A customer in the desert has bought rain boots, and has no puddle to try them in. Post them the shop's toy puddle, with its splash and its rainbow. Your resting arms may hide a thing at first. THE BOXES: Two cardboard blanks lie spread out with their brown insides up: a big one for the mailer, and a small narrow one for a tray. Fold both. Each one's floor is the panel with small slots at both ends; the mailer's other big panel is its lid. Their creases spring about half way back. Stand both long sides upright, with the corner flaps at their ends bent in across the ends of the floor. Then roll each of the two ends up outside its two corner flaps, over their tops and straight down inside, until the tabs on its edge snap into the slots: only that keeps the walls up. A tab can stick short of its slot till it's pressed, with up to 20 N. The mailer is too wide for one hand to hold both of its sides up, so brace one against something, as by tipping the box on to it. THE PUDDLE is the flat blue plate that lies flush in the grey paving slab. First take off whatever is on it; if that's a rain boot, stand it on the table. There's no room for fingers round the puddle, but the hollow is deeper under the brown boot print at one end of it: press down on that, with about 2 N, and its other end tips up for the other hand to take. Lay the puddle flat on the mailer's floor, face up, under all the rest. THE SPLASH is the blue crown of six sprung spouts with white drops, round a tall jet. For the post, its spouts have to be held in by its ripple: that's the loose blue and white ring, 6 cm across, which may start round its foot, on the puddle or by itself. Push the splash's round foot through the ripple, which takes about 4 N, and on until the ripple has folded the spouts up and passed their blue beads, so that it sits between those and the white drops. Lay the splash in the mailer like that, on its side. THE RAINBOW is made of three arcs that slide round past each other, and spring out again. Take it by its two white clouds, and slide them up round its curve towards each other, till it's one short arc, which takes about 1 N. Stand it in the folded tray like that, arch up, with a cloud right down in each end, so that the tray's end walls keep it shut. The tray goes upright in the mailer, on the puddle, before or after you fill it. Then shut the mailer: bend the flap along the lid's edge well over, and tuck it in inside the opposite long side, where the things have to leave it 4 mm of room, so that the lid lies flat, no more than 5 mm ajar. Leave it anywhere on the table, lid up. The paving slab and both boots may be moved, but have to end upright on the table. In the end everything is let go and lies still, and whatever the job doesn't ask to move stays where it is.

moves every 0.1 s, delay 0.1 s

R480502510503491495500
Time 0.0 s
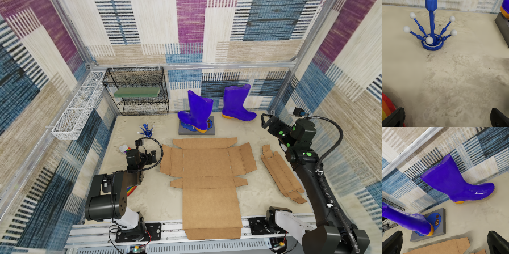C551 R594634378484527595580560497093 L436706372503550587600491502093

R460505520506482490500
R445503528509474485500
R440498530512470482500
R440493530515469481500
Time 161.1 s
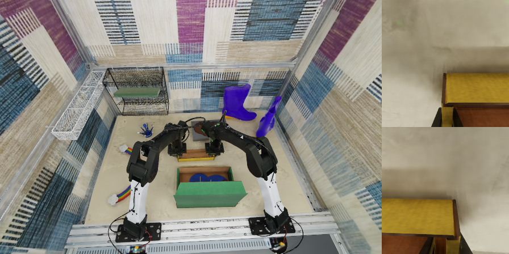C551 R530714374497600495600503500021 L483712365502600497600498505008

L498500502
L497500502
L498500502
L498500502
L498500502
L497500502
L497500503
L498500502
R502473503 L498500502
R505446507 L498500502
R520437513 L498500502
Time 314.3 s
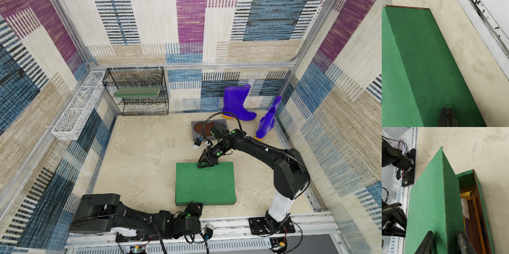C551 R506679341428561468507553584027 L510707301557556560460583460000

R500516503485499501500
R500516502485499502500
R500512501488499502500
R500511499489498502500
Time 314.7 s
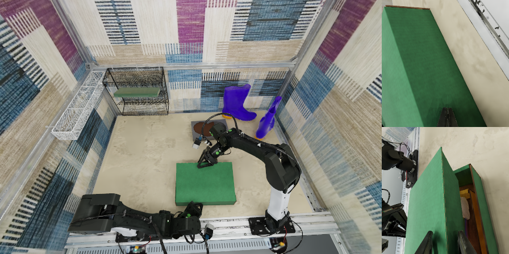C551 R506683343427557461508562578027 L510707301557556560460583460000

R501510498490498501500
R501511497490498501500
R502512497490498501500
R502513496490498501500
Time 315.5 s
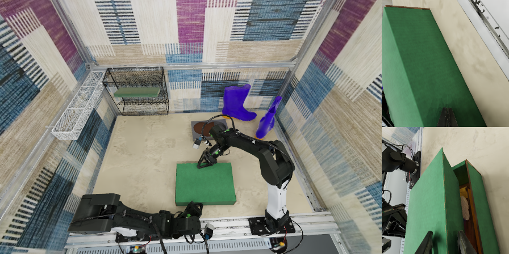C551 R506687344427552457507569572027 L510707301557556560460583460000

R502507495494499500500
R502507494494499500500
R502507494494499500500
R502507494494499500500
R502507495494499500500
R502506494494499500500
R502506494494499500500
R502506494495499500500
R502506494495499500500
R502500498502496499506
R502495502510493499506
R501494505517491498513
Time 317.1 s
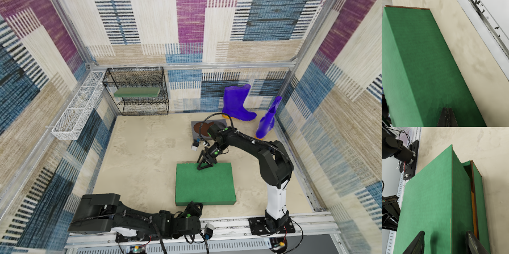C551 R506687343432560458498556583046 L510707301557556560460583460000

R506493517533491500507
R506493519534491500511
R507494521535491500508
R507498523532492500512
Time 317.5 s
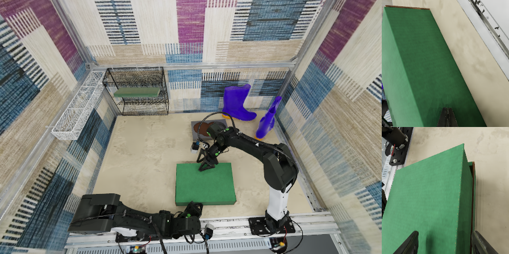C551 R506685342436569466489535593060 L510707301557556560460583460000

R507501523529493500508
R507503523527494500505
R505501521522496500500
R503497519517498501500
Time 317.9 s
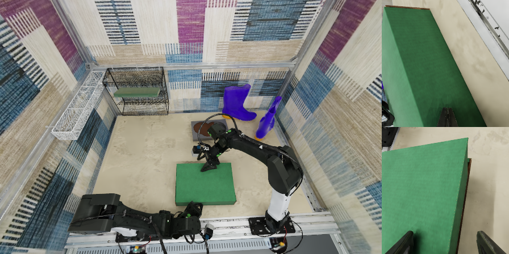C551 R508687342438575476480514597070 L510707301557556560460583460000

R503497519514500500500
R503498518511501500500
R503498518510501500500
R503498517510502499500
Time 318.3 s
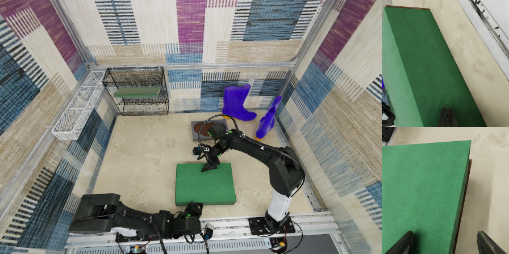C551 R508687342438575477478511597070 L510707301557556560460583460000

R503498517510502499500
R503498517509502499500
R503498517509502500500
R503498517509502500500
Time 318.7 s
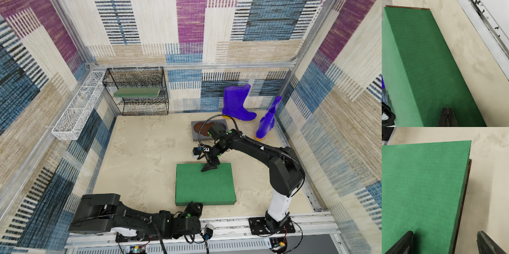C551 R508687342438575478478511597070 L510707301557556560460583460000

R503498517509502500500
R503497517509502500500
R503497517509502500500
R503497515508502500500
R503497513507502500500
R503497513506502500500
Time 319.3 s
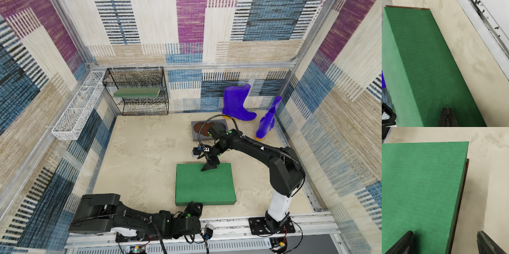C551 R508687343438576480478508597070 L510707301557556560460583460000

R502497512506501500500
R502497512506501500500
R502497512506501500500
R503497512506502500500
R503497512506502500500
R503498512506502500500
R503497512505502500500
R503497512505502499500
R502497512505502499500
R502497512505502499500
R503497512505502500500
R503503514505502500500
R502509516505502499500
R501515516505501499500
R501519517505501499500
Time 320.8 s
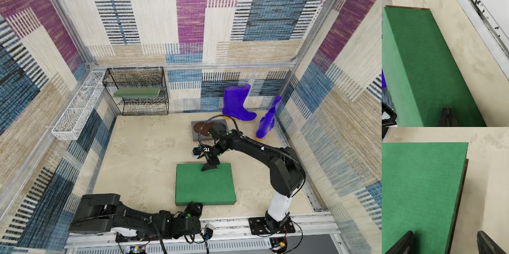C551 R508687343438576480478507597070 L510707301557556560460583460000

R501523516504502499500
R502524515503502499500
R502520514503502499500 L498493486
R502517514503502499500 L496487473
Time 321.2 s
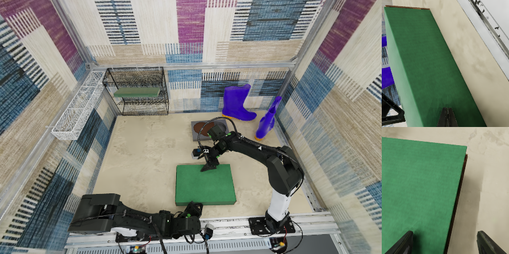C551 R508692344438576481477505597070 L510707301557557560460582460000

R502516513503502499500 L495481463
R502514513503502499500 L494485474
R503515512502502499500 L480489481500495501500
R503515512502502498500 L468492484500495502500
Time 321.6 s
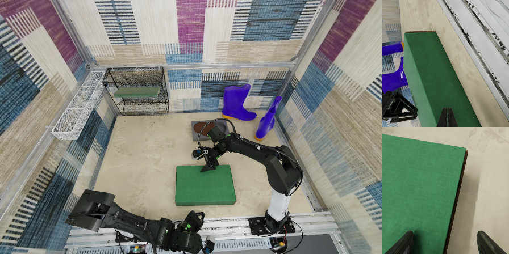C551 R508693344437576482477504597070 L511701290560555558460583461000

R503516512502502498500 L466490482500496502500
R503514511502502498500 L475492491500496501500
R503512511502502498500 L484498500501495502500
R504512511502502498500 L490501505502496502500
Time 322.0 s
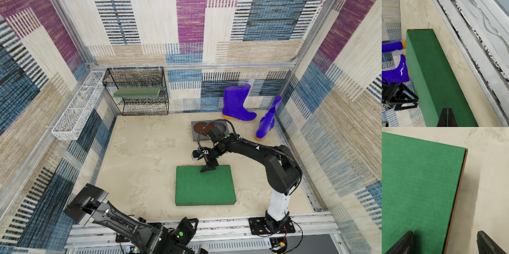C551 R508694344437576482477504597070 L504698284560556558460583460000

R503512511502502498500 L495500503501497501500
R505497512502502498500 L498499501
R505482512502502498500
R506468513502502498500
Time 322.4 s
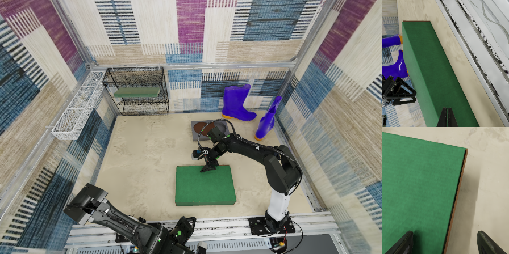C551 R508694345438576482477505597070 L502699285557557560460582460000

R505467513503502500500 L500498499
R513465515503501500500 L500498499
R523464515
R528457519
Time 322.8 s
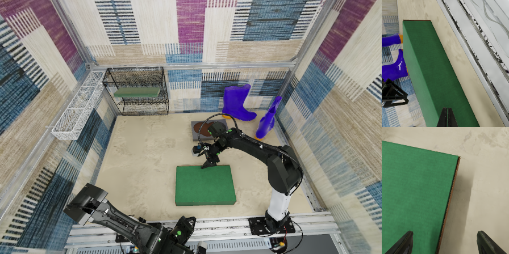C551 R510685348439577483478504597070 L501699285557557560461582459000

R523463515
R527470513
R530476513
R531477514
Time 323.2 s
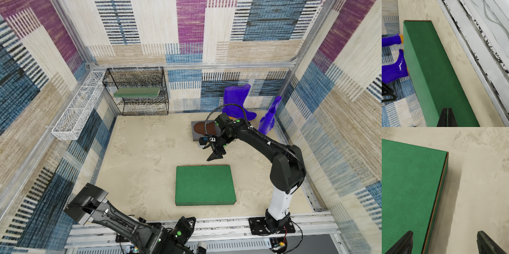C551 R518677353439578485479503598070 L501698285557556560461583460000

R525482513
R520492509
R517499507
R515502509
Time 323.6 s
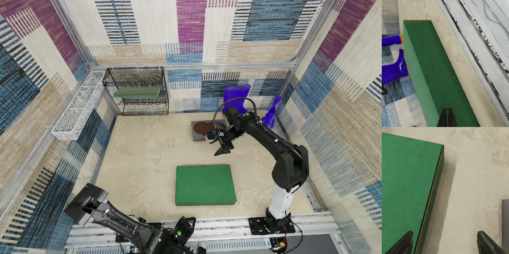C551 R525673357439578486479501598070 L501699285557556560461583460000

R514501511
R512500511
R510499509
R509499509
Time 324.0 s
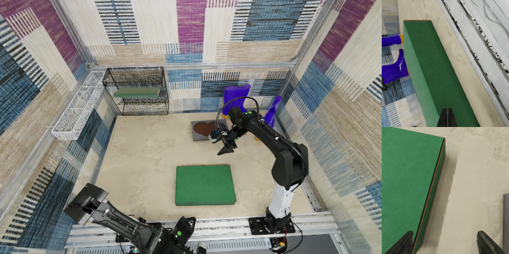C551 R529674358439578485478502598070 L501699285557556560461583460000

R509500509
R509500509
R507500508
R504499507
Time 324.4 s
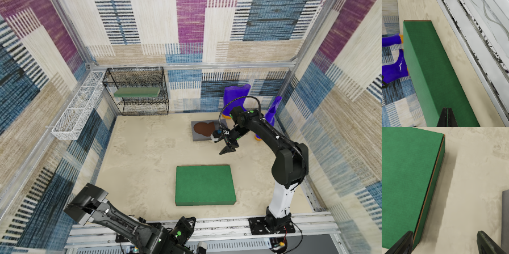C551 R532674359439578485478502598070 L501699285557556560461583460000

R502499506
R501499506
R501499506
R501499506
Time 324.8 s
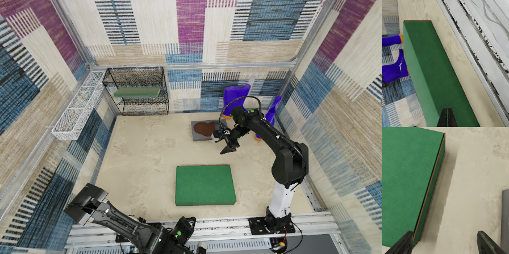C551 R532674359439578485477501597070 L501699285557556560461583460000

R501499506
R501499505
R501499503
hold
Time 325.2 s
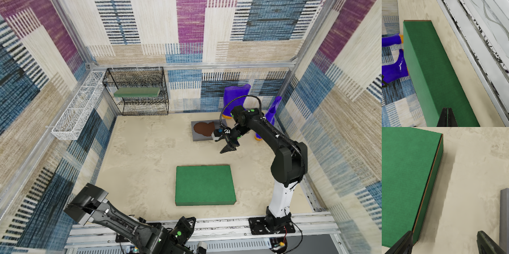C551 R532674361438577485478502598070 L501699285557556560461583460000

hold
hold
hold
L500500500500500500540
L500500500500500500540
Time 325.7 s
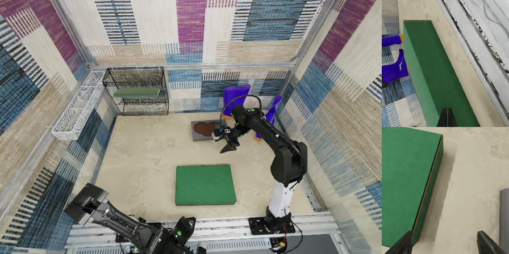C551 R532673361438577484478502598070 L501699285557556560461583460007

L500500500500500500531
L500500500500500500506
hold
hold
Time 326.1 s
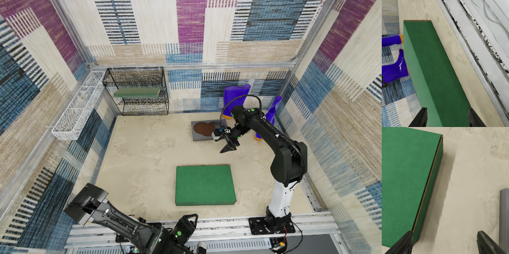C551 R532673361438577484478502598070 L501699285557556560461583460044

hold
hold
hold
hold
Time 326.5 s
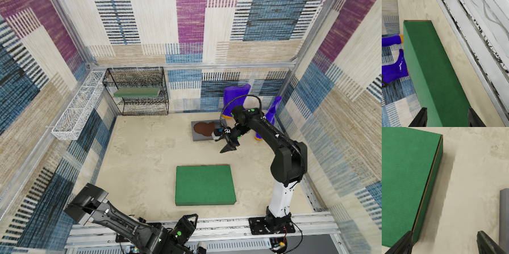C551 R532673361438577484478502598070 L501699285557556560461583460044

hold
hold
hold
hold
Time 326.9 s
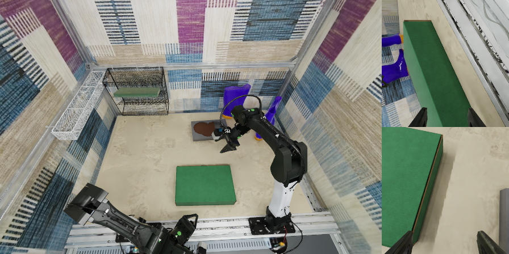C551 R532673361438577484478502598070 L501699285557556560461583460044

hold
hold
hold
hold
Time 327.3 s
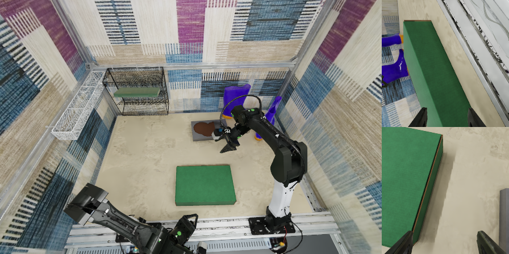C551 R532673361438577484478502598070 L501699285557556560461583460044

done
